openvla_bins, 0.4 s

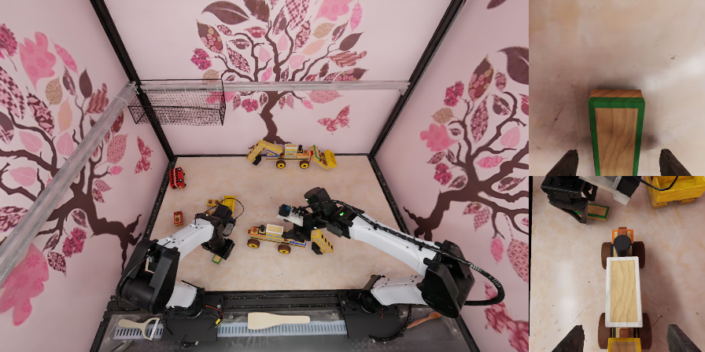R 80 191 781, -70 34 63, 18 -76 62, 59. L -177 306 866, 0 63 78, 90 33 -26, 58. Camera 887, 0 -63 -77

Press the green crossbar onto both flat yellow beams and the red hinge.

128 128 128 128 128 128 165 128 129 129 128 128 128 164
